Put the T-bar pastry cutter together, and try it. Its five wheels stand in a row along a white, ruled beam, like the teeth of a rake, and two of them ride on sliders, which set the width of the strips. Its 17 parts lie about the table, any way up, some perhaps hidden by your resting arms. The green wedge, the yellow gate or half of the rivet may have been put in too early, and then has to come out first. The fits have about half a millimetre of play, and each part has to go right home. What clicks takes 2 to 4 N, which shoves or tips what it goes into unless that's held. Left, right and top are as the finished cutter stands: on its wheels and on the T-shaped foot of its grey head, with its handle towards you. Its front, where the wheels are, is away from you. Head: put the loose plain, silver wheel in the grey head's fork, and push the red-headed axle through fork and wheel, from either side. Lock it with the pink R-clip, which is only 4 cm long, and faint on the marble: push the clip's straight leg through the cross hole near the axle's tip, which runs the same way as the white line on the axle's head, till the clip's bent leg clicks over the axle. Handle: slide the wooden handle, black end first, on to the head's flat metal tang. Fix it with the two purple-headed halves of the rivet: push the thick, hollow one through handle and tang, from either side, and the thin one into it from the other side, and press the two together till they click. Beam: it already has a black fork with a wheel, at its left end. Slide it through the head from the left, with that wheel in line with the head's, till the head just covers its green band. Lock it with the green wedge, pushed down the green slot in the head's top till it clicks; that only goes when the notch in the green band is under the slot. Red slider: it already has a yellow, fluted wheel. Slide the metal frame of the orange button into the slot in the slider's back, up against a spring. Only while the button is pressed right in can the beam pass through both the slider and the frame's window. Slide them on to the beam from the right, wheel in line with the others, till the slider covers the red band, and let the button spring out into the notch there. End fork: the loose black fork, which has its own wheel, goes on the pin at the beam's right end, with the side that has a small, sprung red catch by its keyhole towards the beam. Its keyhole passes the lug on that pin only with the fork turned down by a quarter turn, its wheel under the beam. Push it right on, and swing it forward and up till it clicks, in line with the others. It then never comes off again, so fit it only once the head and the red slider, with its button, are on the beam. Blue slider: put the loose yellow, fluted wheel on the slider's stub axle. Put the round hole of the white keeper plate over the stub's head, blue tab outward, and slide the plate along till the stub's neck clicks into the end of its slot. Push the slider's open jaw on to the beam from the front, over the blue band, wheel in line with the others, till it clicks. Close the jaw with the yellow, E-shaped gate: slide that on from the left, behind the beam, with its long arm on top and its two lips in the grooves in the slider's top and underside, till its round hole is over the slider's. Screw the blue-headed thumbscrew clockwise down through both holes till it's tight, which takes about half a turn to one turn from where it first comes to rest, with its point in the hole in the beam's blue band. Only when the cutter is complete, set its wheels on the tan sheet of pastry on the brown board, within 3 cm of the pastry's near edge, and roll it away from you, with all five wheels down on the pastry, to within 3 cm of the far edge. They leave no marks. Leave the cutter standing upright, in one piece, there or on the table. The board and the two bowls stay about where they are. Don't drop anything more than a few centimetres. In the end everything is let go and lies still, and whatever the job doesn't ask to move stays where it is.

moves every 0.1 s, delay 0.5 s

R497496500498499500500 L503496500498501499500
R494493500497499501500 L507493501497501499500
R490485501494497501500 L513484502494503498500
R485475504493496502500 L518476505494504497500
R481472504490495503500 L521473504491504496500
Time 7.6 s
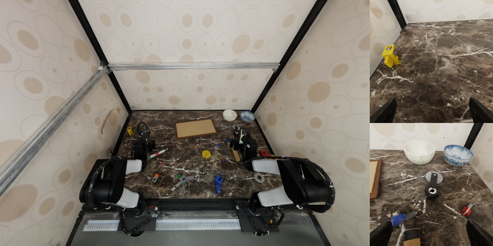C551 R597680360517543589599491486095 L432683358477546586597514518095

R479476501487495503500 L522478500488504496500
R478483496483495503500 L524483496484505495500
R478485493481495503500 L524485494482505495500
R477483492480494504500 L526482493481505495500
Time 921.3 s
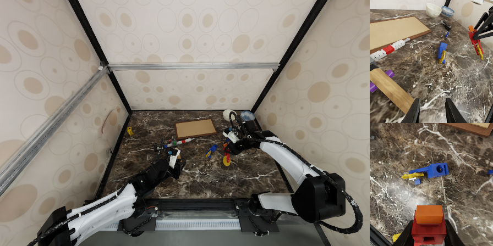C551 R569670334466592518583521552034 L499666313559548565580474446034

R548532478471501477490 L487490511506467502500
R544535476472500479490 L487491509506470501500
R536531475475499483490 L488490508506475500500
R525529475480499487490 L489492506506476500500
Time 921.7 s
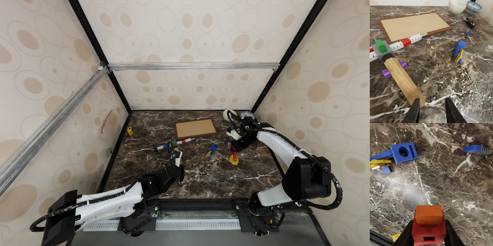C551 R581676337486599504589510545034 L498670313535555576593486468034

R516525476484499491490 L491493505506477501500
R511522478487499493490 L493492505506481500500
R510523476486499495490 L492494504506481501500
R509522474486500495490 L492494504506482501500
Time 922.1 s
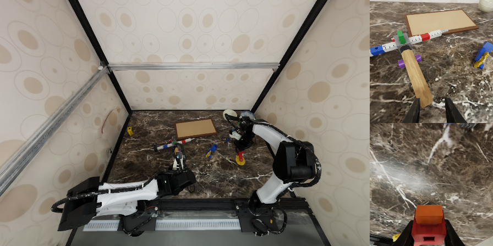C551 R593685338503599488591502542034 L497673314510558581599495491034

R508520474486500495490 L495496504506483502500
R508517473486500495490 L495493504507488500500
R508513473486500495490 L494491504507491500500
R508511473486500495490 L496490504507493500500
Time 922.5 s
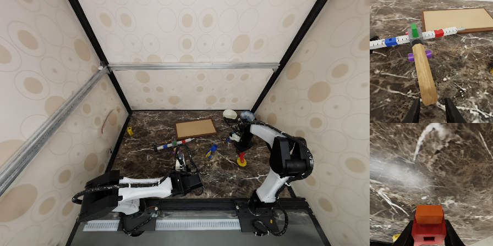C551 R595690338506599486590500543034 L496676314493559581600499509034

R508510472486500496490 L499492505507493500500
R507510471486500496490 L501494505506494500500
R507510471485500496490 L500493505506495500500
R507510471485500496490 L500490505506496500500
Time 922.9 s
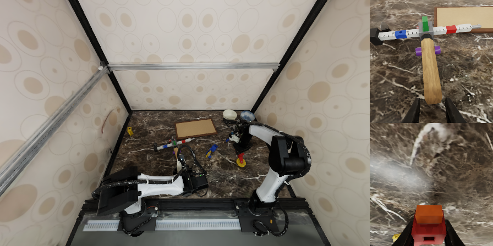C551 R595693339507599487590500543034 L494679313481559579598503521034

R507509471485500496490 L501488506506498500500
R507509471485500496490 L501487506506499500500
R507509471485500496490 L502487506506499500500
R507509471485500496490 L502487506506499500500
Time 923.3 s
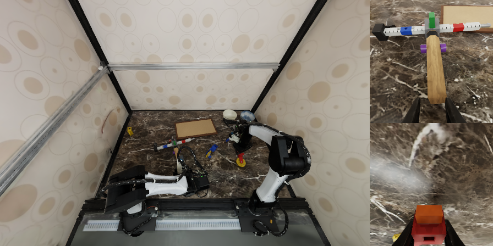C551 R595693339507599487590500543034 L494682313476559577596504527034

R507509471485500496490 L502487506506500500500
R507508472486500496490 L501487506506500500500
R505503476489500497490 L501487506506500500500
R503499484493500498490 L501487506506500500500
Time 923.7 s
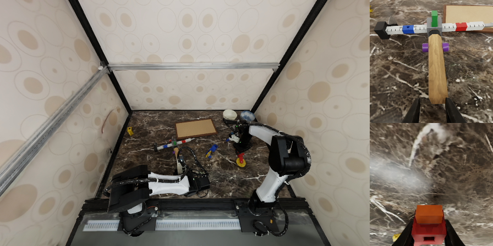C551 R595693339507599487590500543034 L494682313474558577596504529034

R502498488495500499490 L501487506506500500500
R502498489495500499490 L501487506506500500500
R502498489495501499490 L501488505506500500500
R501497490495500499490 L501490504504500499500
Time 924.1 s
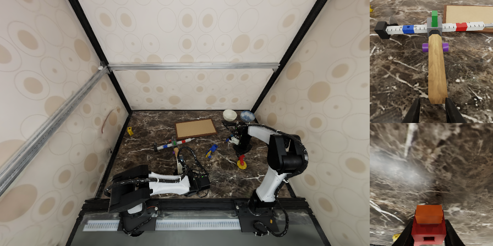C551 R596696335509597479590501543034 L494682313474558577596504529034

R501497490495500499490 L501493502
R501497490495500499490 L501495501
R501497490495500499490 L501495501
R501498490495500499490 L501495501
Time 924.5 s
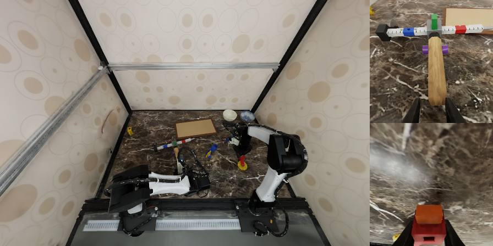C551 R596696334510597479590500543034 L494680314474556579596504529034

R501498492496501499490 L501495501
R500498494497501500490 L501495501
R500498494 L501495501
R500498494 L501496501
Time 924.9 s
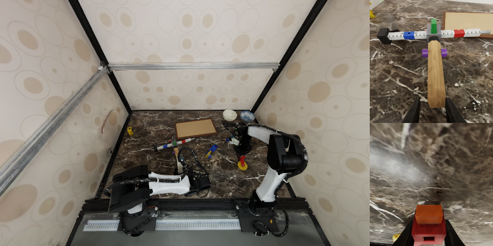C551 R597696334510597478590500543034 L494680314474555579596504529034

R500499494 L501497501
R500499494
R500498494
R500498494
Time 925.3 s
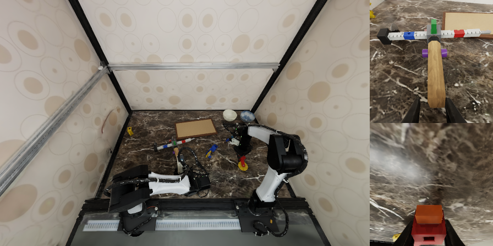C551 R597695333510597477590501543034 L494679314474555580596504529034

R500499494
R500498494
R500499494
R500500494
R500503494
R500505494
R500506494
R500507496
R500508497
R500506498
R500504498
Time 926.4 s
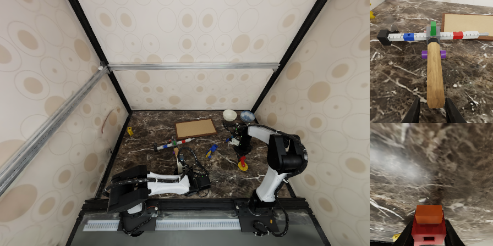C551 R597696333510597476590501543034 L494679314474554580596503529034

R500502499
R500502498
R500501498
R500501498
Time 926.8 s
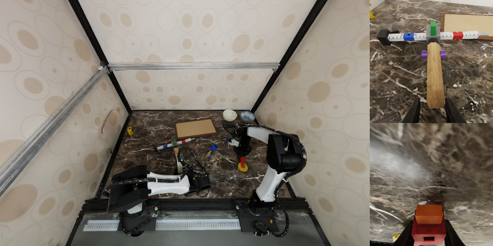C551 R597698332510596475590501543034 L494679314474554580596503529034

R500501498
R500501498
R500501498
R500501498
R500501498
R499501498
hold
R499500498499500500514
R499500498499500500511
R499500498499500500510
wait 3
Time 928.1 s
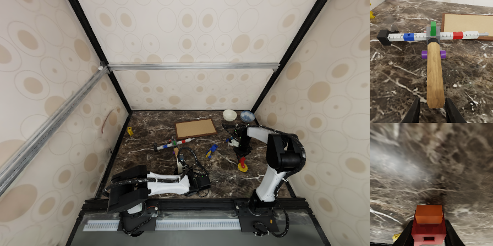C551 R597698332510596475590501543034 L494679314474554580596502529034

hold
hold
hold
hold
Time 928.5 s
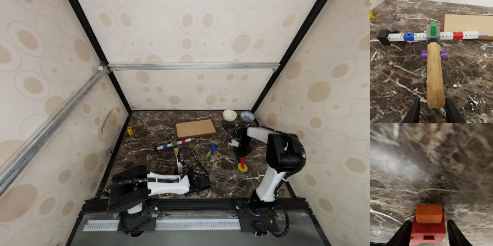C551 R597698332510596475590502543045 L494679314474554580596502529034

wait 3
R500495502 L498501506500500500517
R500489503 L496502512500500500517
R499479506 L493507520500500501509
R498471510 L489512525
R499465511502503500500 L490515521500501503500
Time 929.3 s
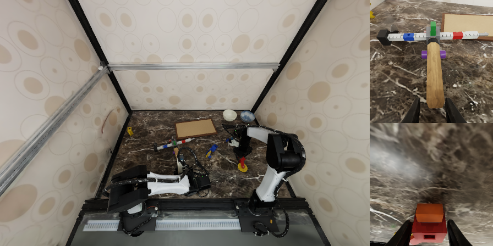C551 R597698332510596474590502543045 L494679314474554580596502529034

R499462509501506500500 L495513516500502502500
R499470505501506500500 L500509509500503501500
R500477502500511501500 L500506505
R500483500499517502500 L499505502
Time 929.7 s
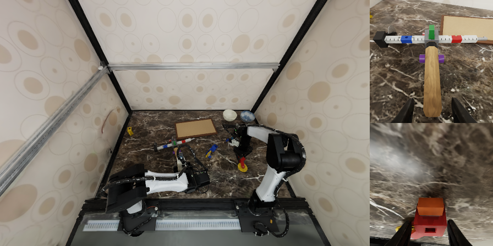C551 R597695333510596473590502543045 L493679319474555580595501531050

R502484502499523502500 L496505500
R503487504499526502500 L495505500
R502493502497527502500 L494505499
R501495501497527502500 L495505499
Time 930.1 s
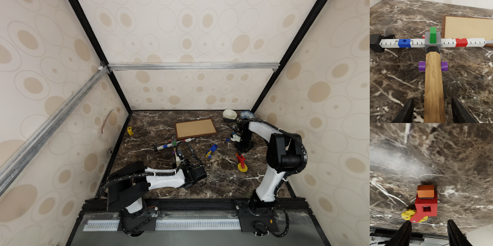C551 R597687335510596472592501538045 L493681323475554580596500529050

R500496502497527502500 L494505500
R501495503498527502500 L494505499
R501496504498527502500 L494505499
R501496504498527502500 L494505499
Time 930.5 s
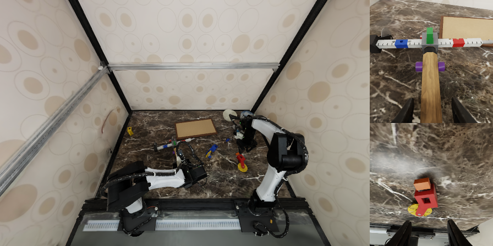C551 R598684335503595469599502516045 L493681323476554581596500528050

R501497504498527502500 L494505499
R501497504498527502500 L494505499
R501498505498527502500 L496504500
R502498505498527502500 L498502500
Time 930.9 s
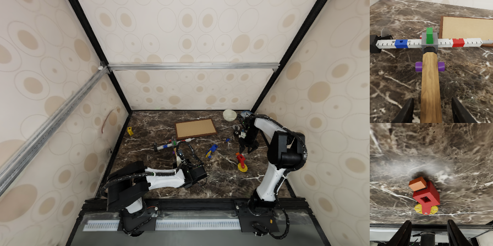C551 R599684335494594466599503490045 L493681323476554581596500528050

R502498506499527502500
R502498506499527502500
R502499506499527502500
R501501505498528502500
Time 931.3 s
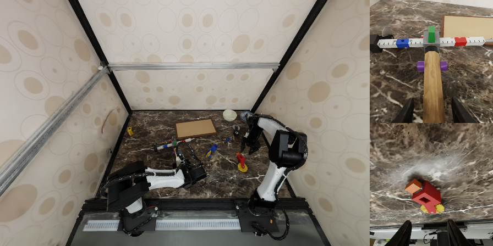C551 R600684335484592465593503465045 L492682323475554580596502528050

R502502505498528502500
R502503505499527501500
R502504507499527501500
R503504508500527501500
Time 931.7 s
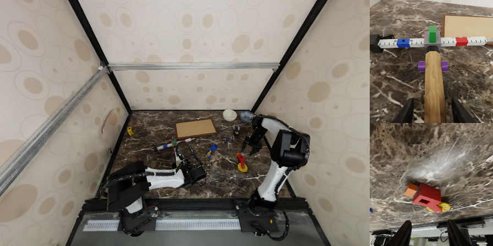C551 R602684335475591467581502441045 L492682323475554580596502528050

R503502509501524501500
R503501508502521501500
R501498509503514500500
R501497508504508500500
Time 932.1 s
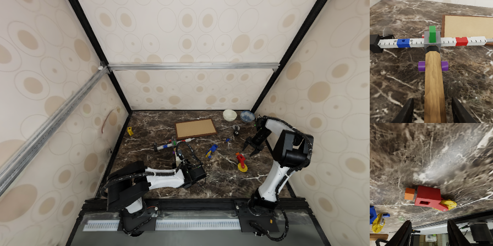C551 R602685334466589470563498422045 L492682323475554580596502528050

R501495509505504499500
R501495508505503500500
R501495507505502500500
R501495507505502500500
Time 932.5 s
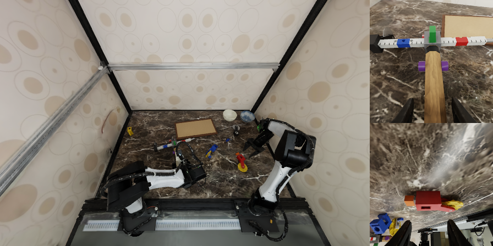C551 R603687334460588475545495411045 L492682323475554580596502528050

R502495507505501499500
R502495506505501499500
R502495506505501499500
R502495506505501499500
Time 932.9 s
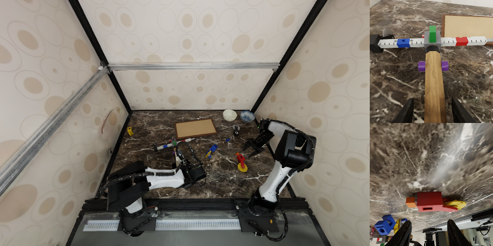C551 R603687335459588476543495410045 L492682323475554580596502528050

R502495506505501499500
R502495506505501499500
R502495506505501500500
R501494505505501500500
R501494504504500500500
R501495503503500500500
R501496503
R501496503
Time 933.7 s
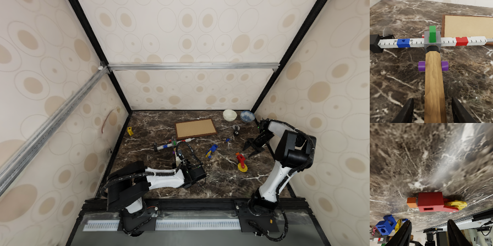C551 R603687335459588477542496409045 L492682323475554580596502528050

R501496503
R501496503
R501496503
R501496503
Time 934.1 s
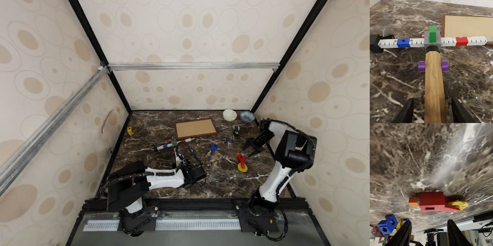C551 R603687336459588478542497409045 L492682323475554580596502528050

R501496503
R501497502
R501499502
R501499502
R500499502
R500499502
hold
R500499502
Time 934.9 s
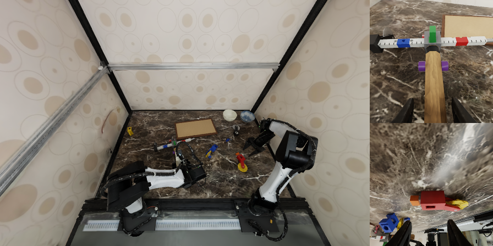C551 R603686336459589479541498409045 L492682323475554580596502528050

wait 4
L498505507
L497508512498500500500
L497508513
L501507512
L503507509499501499500
L502507509
L502507509498501499500
L502505508
L502505507
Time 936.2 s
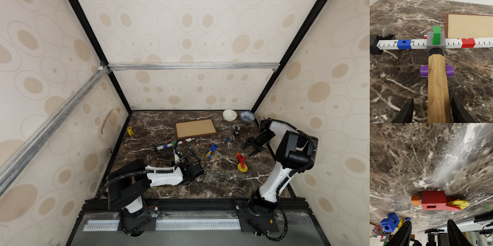C551 R603686336459589480542499409045 L490684327474555579595503530050

L502506507
L502505505
L502503503
L503501501
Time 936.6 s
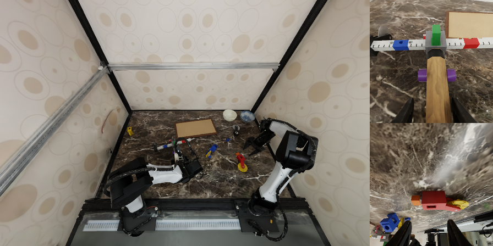C551 R603686336459589480542499409045 L489686329474557578595503530050

L502501501
L502500501
L502500501
L502500501
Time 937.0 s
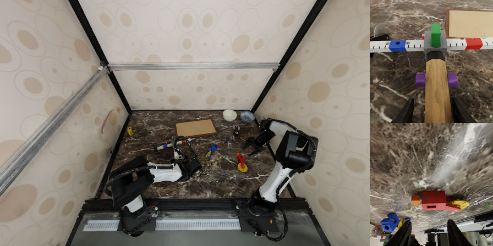C551 R603686336459589480542499409045 L489688331474557578596503529050

hold
hold
hold
hold
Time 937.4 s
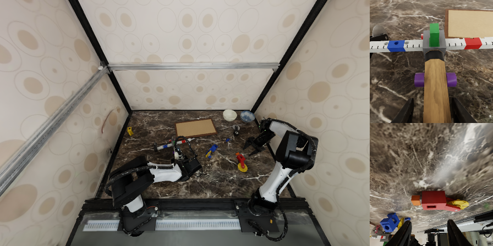C551 R603686336459589480542499409045 L489688331475557578596503529050

L501500500500500500460
L501500500500500500460
L501499500500500500470
L500499500500500500474
L501499500500500500474
L501499500500500500474
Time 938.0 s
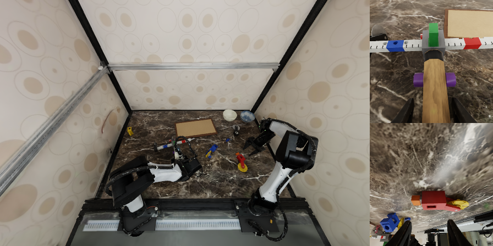C551 R603686336459589480542499409045 L489688331475557578596503529031

hold
hold
hold
hold
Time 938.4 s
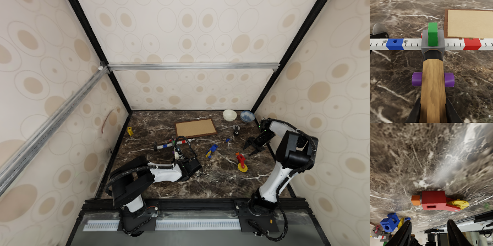C551 R603686336459589480542499409045 L489688331475558578596503529028

L500497500
L501495500
L501492501
L501489501
L501488501
L502486501
L502485502
L502484502503499498490
L502483502503499498490
L502482503504499497490
L502481503504499497490
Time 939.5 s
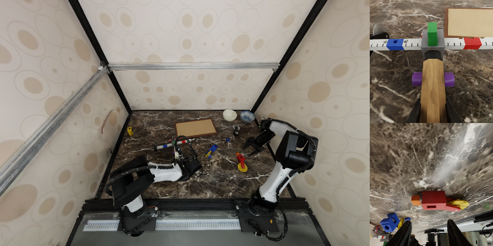C551 R603686336459589480542499409045 L489688331474559577596505529028

L502480503504499497490
L502479504505499497490
L502479504505499497490
L502478505506499497490
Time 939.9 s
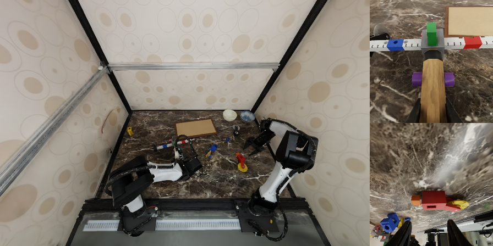C551 R603686336459589480542499409045 L489687330474559576596506528028

L503478505506499497490
L503477506507499497490
L503476506507499497490
L502476506507498497490
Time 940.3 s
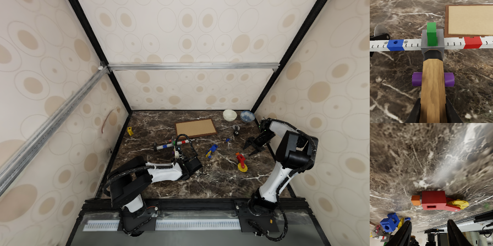C551 R603686336459589480542499409045 L489686330474561575596507528028

L503475506507498497490
L503474506507498497490
L502473507508498497490
L502473507509498497490
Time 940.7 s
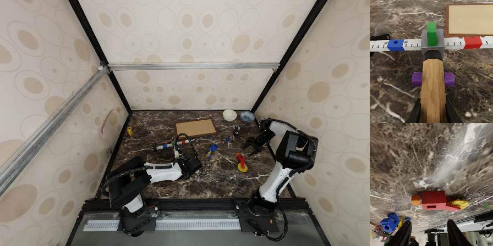C551 R603686336459589480542499409045 L489686329474561574596507528028

L502473507509498497490
L502472507509498497490
L502471508509498497490
L503471508509498497490
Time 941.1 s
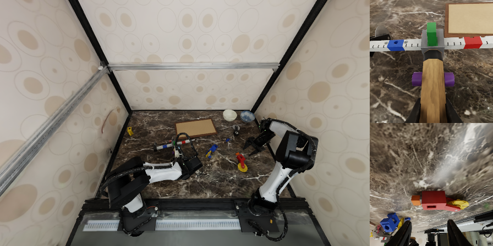C551 R603686336459589480542499409045 L489685329474563573596508527028

L503472508509498497490
L502472507509498497490
L501472507509498497490
L501473507509498497490
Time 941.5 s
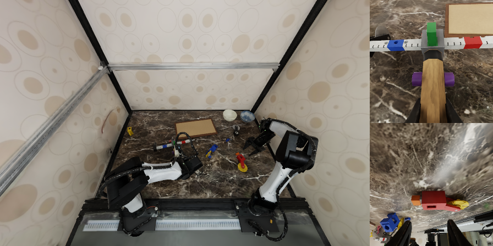C551 R603686336459589480542499409045 L489684329474563573596508527028

L502474507509498497490
L502476508509498497490
L502476508509498497490
L502476508509498497490
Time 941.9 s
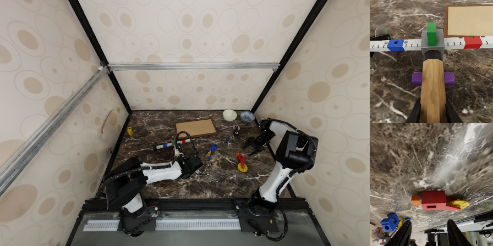C551 R603686336459589480542499409045 L489683329474563573596508527028

L502476508510498497490
L502476508510498497490
L502476508510498497490
L502476508510498497490
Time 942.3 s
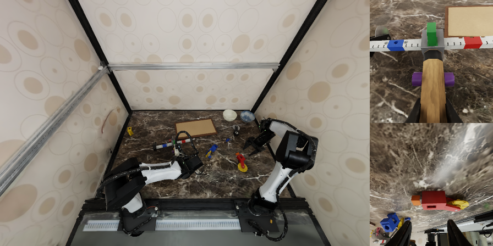C551 R603686336459589480542499409045 L489682329474563573596508527028

L502476508510498497490
L502477508509498497490
L500482507508498499490
L498488505507498501490
L497493504505498502490
L497493504505498502490
L496494504505499502490
L497494504505499502490
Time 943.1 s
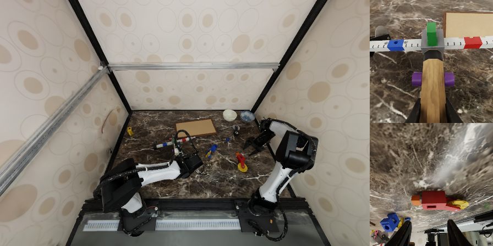C551 R603686336459589480542499409045 L490678330476561575596503528028

L497494504505499502490
L497494503505499502490
L497494503505499502490
L496494504504499502490
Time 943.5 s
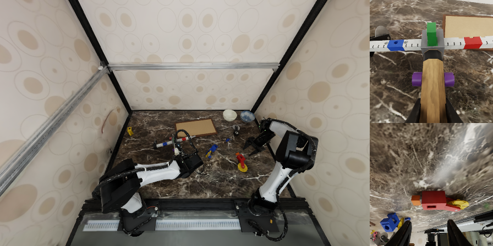C551 R603686336459589480542499409045 L490678330476561576596502528028

L496494504505498502490
L496494504505499502490
L497494503505499502490
R499503499500500500540 L497494503504499502490
R498505499500500500540 L496494503504499502490
R497508498500500500526 L496494503504499502490
R496510496500500500506 L497494503504499502490
R496509496 L497494503504499502490
R497506498 L497494503504499502490
R497503499 L497494503504499502490
R497502499 L497494503504499502490
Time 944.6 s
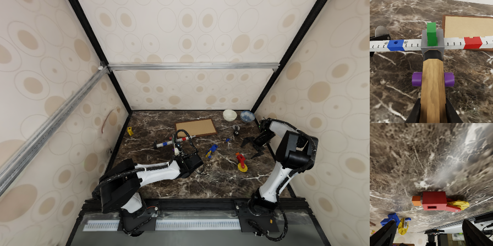C551 R604687337459589481542499409087 L490678330476561576596502528028

R497502498 L497495503504499502490
R497502497 L497496502503499502490
R496502497 L498497502
R497502497 L499498501
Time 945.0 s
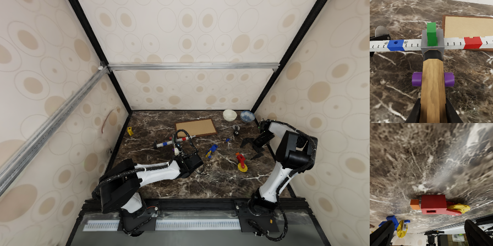C551 R603688336459589481542500409090 L490678330476561576596502528028

R497502497
R496502497
R496502497
R496502497
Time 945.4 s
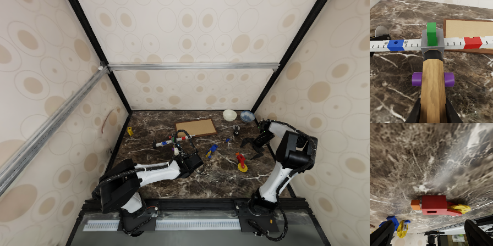C551 R603688336459589481542500409090 L490677331475559577596503529028

R497502497
R497502497
R497502498
R497502498
R497502498
R498502498
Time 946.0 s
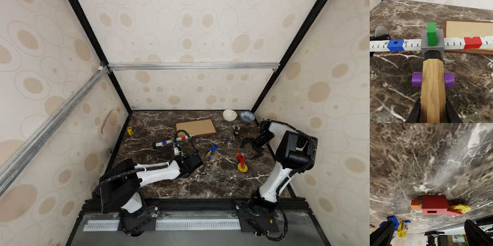C551 R603688336459589481542500409090 L490676331474558577596503529028

R498501498
R495505497
R492509496499499500500
R489513496
R489514497499498499500
R491514498
R493514498
R495514498
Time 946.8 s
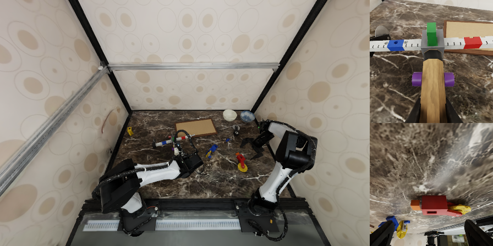C551 R602689336459589481542500409090 L490676331474558577595503530028

R496513498
R496512498
R496510498
R496510497
